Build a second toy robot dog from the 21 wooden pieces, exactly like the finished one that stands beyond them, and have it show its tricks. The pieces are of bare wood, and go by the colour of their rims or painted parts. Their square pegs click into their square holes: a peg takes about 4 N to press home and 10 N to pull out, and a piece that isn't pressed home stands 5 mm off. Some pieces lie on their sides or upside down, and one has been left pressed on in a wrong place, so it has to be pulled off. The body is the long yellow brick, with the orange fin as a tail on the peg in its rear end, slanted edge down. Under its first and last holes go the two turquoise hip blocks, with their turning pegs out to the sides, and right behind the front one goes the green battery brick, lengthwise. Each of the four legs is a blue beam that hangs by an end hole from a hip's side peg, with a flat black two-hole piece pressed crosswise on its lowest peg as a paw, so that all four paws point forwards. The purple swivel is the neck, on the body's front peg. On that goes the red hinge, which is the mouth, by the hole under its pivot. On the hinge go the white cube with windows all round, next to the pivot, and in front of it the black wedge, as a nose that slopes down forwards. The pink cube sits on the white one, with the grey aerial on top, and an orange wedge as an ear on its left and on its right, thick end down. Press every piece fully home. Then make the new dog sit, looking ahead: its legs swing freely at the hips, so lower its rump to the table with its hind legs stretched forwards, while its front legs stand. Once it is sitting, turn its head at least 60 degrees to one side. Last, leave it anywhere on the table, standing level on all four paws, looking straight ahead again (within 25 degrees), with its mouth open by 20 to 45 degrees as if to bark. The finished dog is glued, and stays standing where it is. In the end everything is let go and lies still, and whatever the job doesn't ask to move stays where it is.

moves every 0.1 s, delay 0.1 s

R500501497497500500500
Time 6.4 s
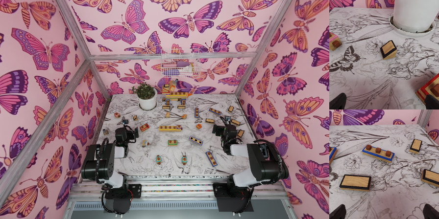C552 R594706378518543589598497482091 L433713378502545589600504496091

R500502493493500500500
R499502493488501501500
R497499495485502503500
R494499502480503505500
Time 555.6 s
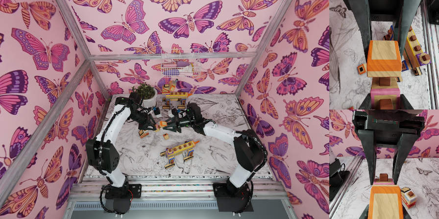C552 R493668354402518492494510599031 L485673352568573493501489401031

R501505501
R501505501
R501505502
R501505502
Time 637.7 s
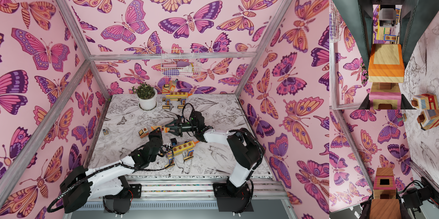C552 R497682357401510497511593465031 L489680352518529594503595470031

R501501504
R501501504
R501501504
R500501504
R500501503
R500501503
R500500503
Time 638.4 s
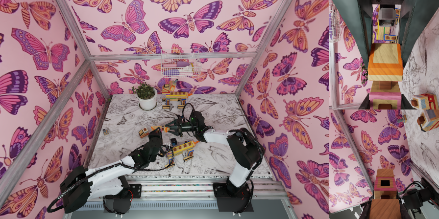C552 R497682357401511497511593465031 L489680352518529594503595470031

hold
hold
hold
hold
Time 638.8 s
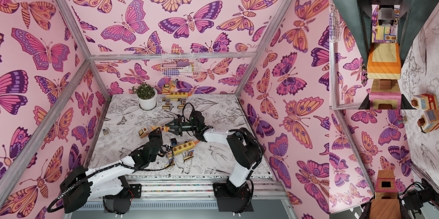C552 R497682358401510498510593466031 L489680352518529594503595470031

hold
R500501499
R500501498
R500502498
R500502498
R501502499
R501502499
R501502499
R500502498
R500502498
R501502499
R501502499
R501502499
R500502498
R501502499
R501502499
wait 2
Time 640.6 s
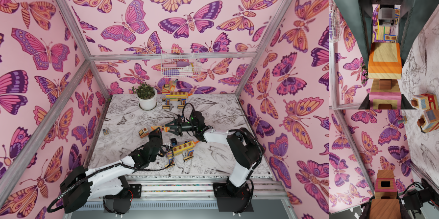C552 R497682358401510498510593466031 L489680352518529594503595470031

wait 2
R496500499
R493500498
R491500499
R489500498
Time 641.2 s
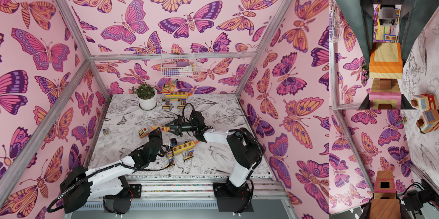C552 R497683358401511499510593465031 L489680352518529594503595470031

R491500499
R493498500
R494497500 L501498500
R494496500 L502498500
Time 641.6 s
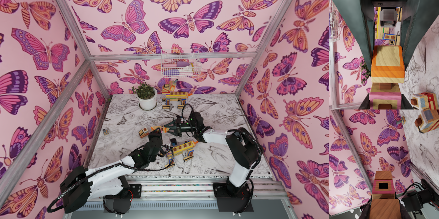C552 R496684357401511498511593464031 L489681352517530594502595469031

R494496500 L502498500
R494496500 L501498501
R495496500 L501498501
R496497500 L502498500
R497497499 L503498500
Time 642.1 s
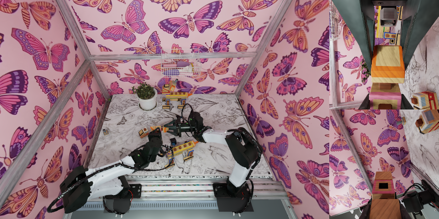C552 R495683358401511499511593464031 L488681352516530594502595470031

R497497499 L503498500
R498497499 L504499500
R498497499 L504499500
R499498499 L504499499
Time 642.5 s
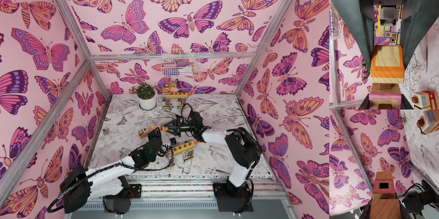C552 R495683358401511499511593465031 L488681353515529594502595470031

R499498499 L504499499
R499499499 L504499499
L504499499
L504499499
L504499499
R499498498 L504499499
R499498497500499500490 L504499499
R499498497 L504499499
R498497496 L504499499
R498496496 L504499499
R498496496 L504499499
R498496495500498500490 L504499500
R497496494 L504499500
R497496495 L504499499
R497497496 L504499499
R497497496 L504499499
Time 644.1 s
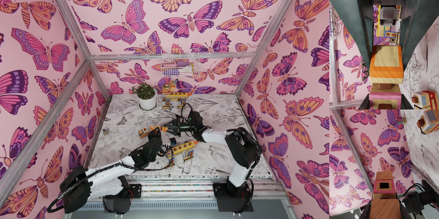C552 R495683358401511499511593465031 L488681353515529594503595470031

R497497496 L504499499
R498497496 L504499499
R498497496 L504499499
R498497496 L504499499
R498497496 L504499499
R498497496 L504499499
R498497496 L504499499
R498497496 L504499499
R498497496 L504499499
R498497496 L504499499
R498497496 L504499499
R498497496 L504499499
R498496495 L502499500500500499490
R498496494501497501490 L499498501501498499490
R498496494 L499498501
R498495494 L499498501
R498496494
R498497494
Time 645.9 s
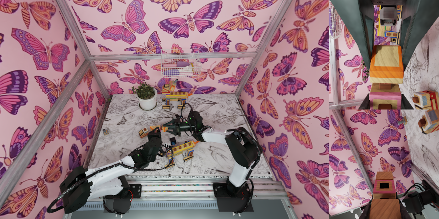C552 R494682358401511498511593465031 L488680353515529595503595470031

R498497494
R498498494
R499499495
R502500498 L496501502
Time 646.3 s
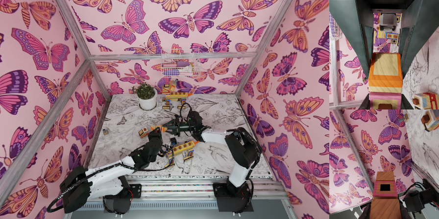C552 R493682357401510497511593466031 L489680352516528595504596471031

R502500498 L496501502
R502500498 L496501502
R502500498 L496501502
R502500498 L496501501
R502500498 L496501501
R502500498 L496501501
R502500498 L496501501
R502500498 L496501501
R502500498 L496501501
R498501496500498499490 L507497499500504499490
R494501493501497498490 L517494497500509497490
R490501490500496498490 L525490495501513495490
R487501487500495498490 L532485493501516492490
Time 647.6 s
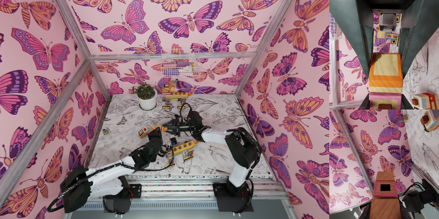C552 R493682357401511497511593466031 L489680352516528594504595470031

R488499488501495499490 L529483494502515492490
R488498489501495499490 L528482494502514492490
R488498489501495500490 L528482494502514492490
R488498488501495500490 L528482494502514492490
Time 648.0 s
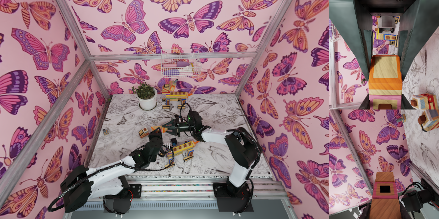C552 R493683357401512496512593466031 L489681352517529594504595470031

R488498488501495500490 L528482494502514492490
R488497488501495500490 L528482494502514492490
R497496495501498500490 L512490498501507497490
R506495502501500500490 L496498502501499502490
R505495501 L496497502
R505495501 L497497502
R504496501 L498498501
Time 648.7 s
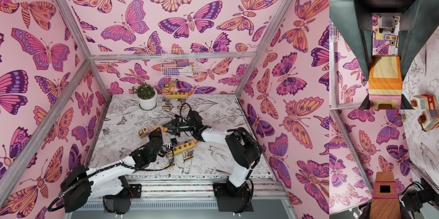C552 R494683357401512496513593466031 L490681352518529594504595470031

R503496501 L498498501
R503496501 L497498501
R503496501 L497498501
R503496501 L497498501
R502497501 L497499500
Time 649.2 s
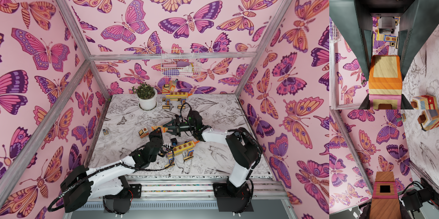C552 R494682357401512496513593466031 L490680352519529594504595470031

R501498501 L497500500
L496501500
L496501500
L496501500
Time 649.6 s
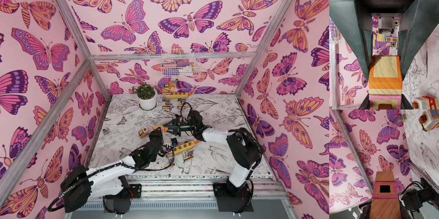C552 R494682357401512496513593466031 L490680352519528594504596471031

L496502500
L497502500
L497502500
R500500501500500500519 L497502500
R500500501500500500519 L497502500
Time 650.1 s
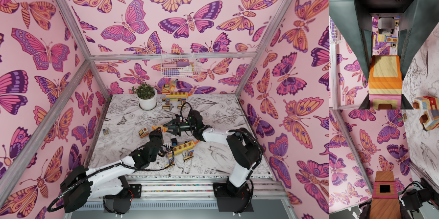C552 R494681357401512496513593467031 L490679352519528594503596471031

R500500501500500500517 L497502500
R500502508500504499500
R500503510500506499500 L504497499500502497490
R500503511501506499500 L505497499500502497490
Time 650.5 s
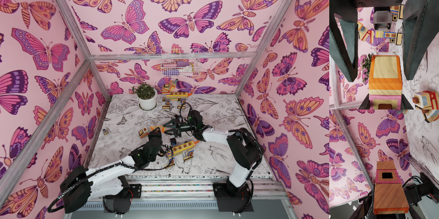C552 R494681354401511490513593467048 L488681353516530594500595470031

R509505508500504498500 L505497499500502497490
R519506504499502498500 L505497499500502497490
R533509499498501494500 L504497499500502497490
R543512495497501491500 L504497500500501497490
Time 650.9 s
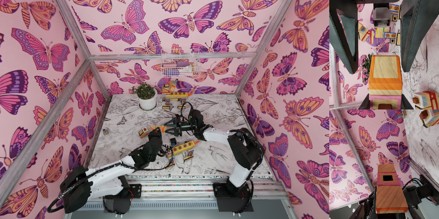C552 R497681357401512494513593467048 L488681353516530594500595470031

R544517488496501486500 L503498500
R540522483495501483500 L502498500
R537525479494502480500 L501498501
R536526478494502478500 L501498501
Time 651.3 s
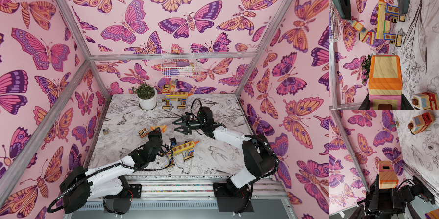C552 R509678358402520499519593468048 L489681353517530594502595469031

R537524480495503477500 L495504501497494495490
R538520483496504476500 L489509502494488491490
R544519482497504473500 L483516504490480487490
R550519478496505469500 L478521505487474485490
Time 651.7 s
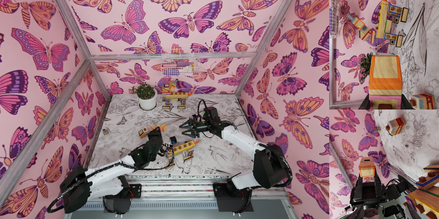C552 R521680352409540503537587466048 L488680353515531594511594468031

R560520475496506464500 L474525505484468482490
R567520473496507460500 L470527504482465479490
R577519471496508455500 L467527505481462478490
R585518470496509452500 L465528504480461478490
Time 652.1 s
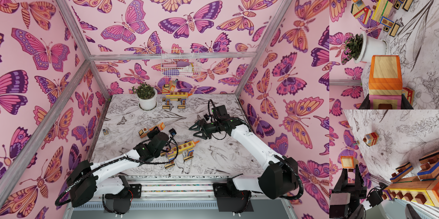C552 R538679349426566512559573465048 L485683357499543590541583461031

R590515469496511450500 L466528502479461478490
R592513469496512450500 L467529500478461478490
R582510473496511456500 L469529498477462478490
R572508477497510461500 L471529497476463478490
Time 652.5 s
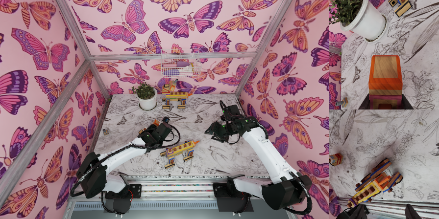C552 R562677343462590523579545459048 L478686363482561577575560470031

R555508482496507470500 L473529496475464478490
R542507485497506477500 L475529495475464477490
R528506490497504484500 L476529494474465477490
R519505492497503490500 L477529493474465477490
